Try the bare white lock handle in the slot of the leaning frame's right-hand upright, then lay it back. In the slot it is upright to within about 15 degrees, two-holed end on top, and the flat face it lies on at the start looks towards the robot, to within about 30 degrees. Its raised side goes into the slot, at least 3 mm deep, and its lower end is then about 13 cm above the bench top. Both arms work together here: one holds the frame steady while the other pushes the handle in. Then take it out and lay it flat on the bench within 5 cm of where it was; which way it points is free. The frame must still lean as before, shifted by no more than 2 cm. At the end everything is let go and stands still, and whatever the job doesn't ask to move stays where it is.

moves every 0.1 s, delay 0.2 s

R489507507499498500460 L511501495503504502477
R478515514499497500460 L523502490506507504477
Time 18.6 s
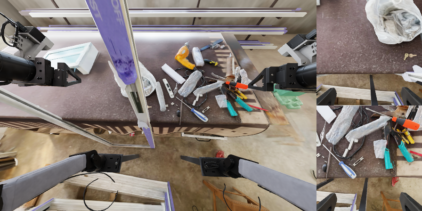C562 R592563306503590544600500494092 L416560312503587549600498496092

R469522520498496500473 L532501485509510506487
R478517519499499500493 L523493488511506505500
R481516522500501499500 L518491490513504504500
R480516524501501499500 L518495492513504504500
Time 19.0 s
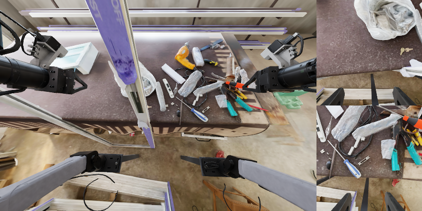C562 R583569309498592540600501502047 L425563307507586551598502483069

R472521526500499499500 L524499490513507504500
R479517522 L517495493512504503500
R480516523501501499500 L514493494514503501500
R478517524501501498500 L516494495515503500500
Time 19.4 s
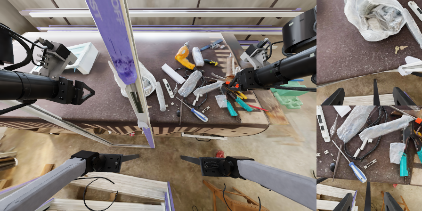C562 R575575315497592538600501506047 L433565302510581557596507473069

R472520526501499498500 L521497491515505500500
R478518522 L515493495513503499500
R480518522501500499500 L513491497514502498500
R478517524501500499500 L514493497514502497500
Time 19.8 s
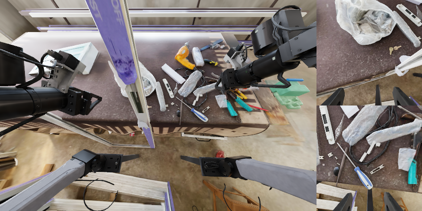C562 R566581321497593537599500510047 L440566298516576563593511464069

R471521526500499499500 L519496493515505496500
R476518522 L513492496513503496500
R476515523501500500500 L512490498513502494500
R476512525503499500500 L516490498514502493500
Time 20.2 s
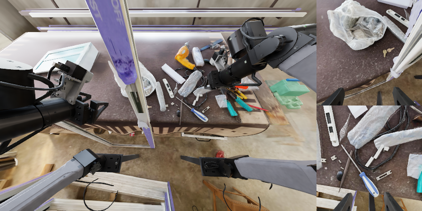C562 R558588326496594533599499514047 L446568294522570568590513457069

R470514528502498500500 L521493494514505492500
R475509525503499500500 L515491497512502493500
R474508527503499500500 L513487498512501491500
R473508527504499500500 L515486497512501489500
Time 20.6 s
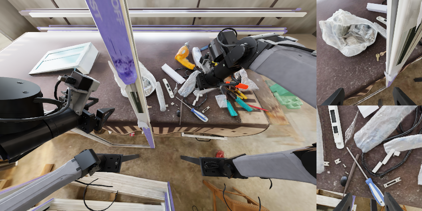C562 R550595331495595530598500518047 L452570291531563571586514450069

R468512531503498500500 L520490493511504488500
R474511524 L515490496509502489500
R474511524502499500500 L514487496509501488500
R473511525502499500500 L516486493509502487500
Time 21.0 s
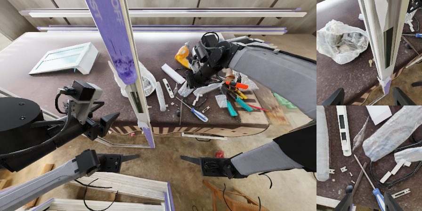C562 R542601337494595529598500522047 L458570287541556572582512444069

R468513528502498500500 L520487490509504486500
R473513523 L514487493508501487500
R477512519501499499500 L511486496507499487500
R481508517502499500500 L508485497506499487500
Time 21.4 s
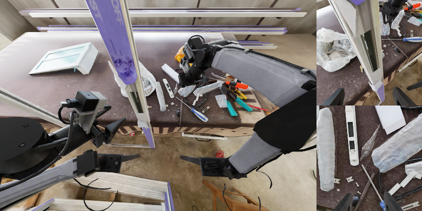C562 R533606343493596528597500525047 L465570283551549571577510437069

R482506518 L508486496505499487500
R484507514501499499500 L506486497504499488500
R486506513 L505487498503499489500
R488505511 L503488499503498490500
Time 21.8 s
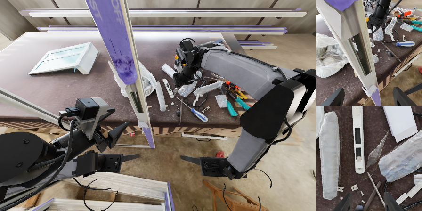C562 R528609347492596528596500528047 L468570280557543570575507434069

R491505507 L503488499503499491500
R492505506500500499500 L503489499503499492500
R492505506 L502489500503498492500
R491506507 L502489499502499491500
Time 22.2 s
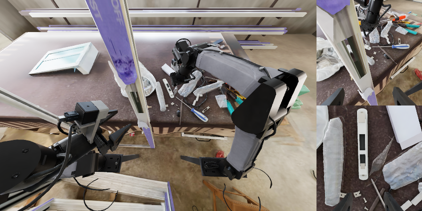C562 R525610349491595529596500529047 L470569279560540569574505433069

R493505505 L501489500502498492500
R495504503 L499489501502498492500
R497502501 L499489502502498493500
R498501502 L498490502501497494500
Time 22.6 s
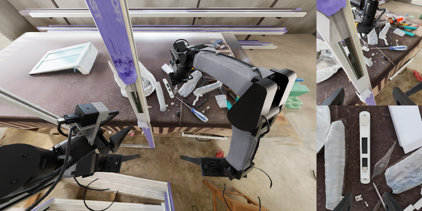C562 R524611351491595529596500529047 L471569278562538569573504432069

R498502501 L498490502501497494500
R498502501 L498490502501497494500
R499503499 L499491502501498495500
R501503498 L499493501501499496500
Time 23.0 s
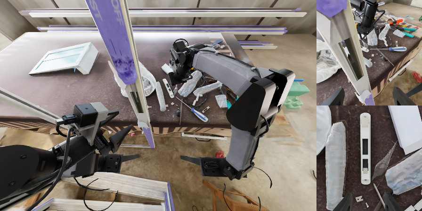C562 R523611352491595529596500529047 L471568278562537569574502433069

R502502498 L500496501
R502501499
hold
hold
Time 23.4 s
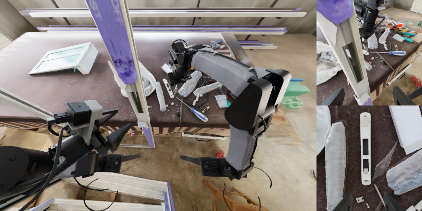C562 R523612351492595529596499528047 L471566279563534570575500434069

hold
hold
hold
hold
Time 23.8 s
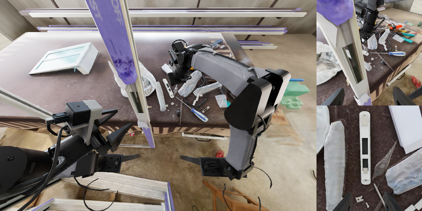C562 R523612351493596528596499528047 L471566279563534570575500434069

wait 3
R496512506
R492525513
R489534518500499500500
R487536520
R487529521504499502500
R487520521505499503500
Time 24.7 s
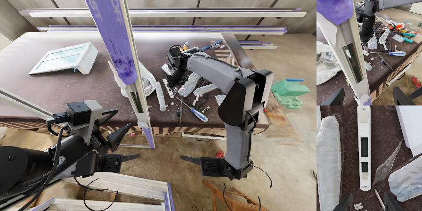C562 R522623353495597523596498528047 L471566279563534570575500434069

R487513521506499504500
R488510519506499504500
R490509515505499503500
R491508513505499503500
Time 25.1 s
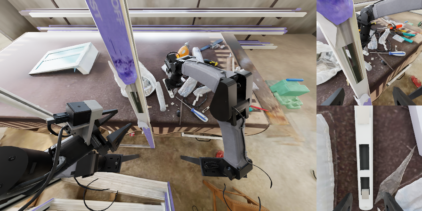C562 R521630356495597524596498528047 L471566279563534570575500434069

R492507513505499503500
R492506512505499503500
R493507511504499502500
R494509510503499502500
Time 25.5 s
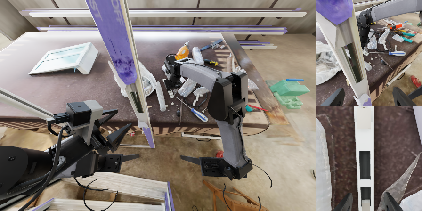C562 R520633358494597525596498528047 L471566278563534570575500433069

R494508509503499502500
R494503509504499502500
R494499510504499503500
R494497509504499503500
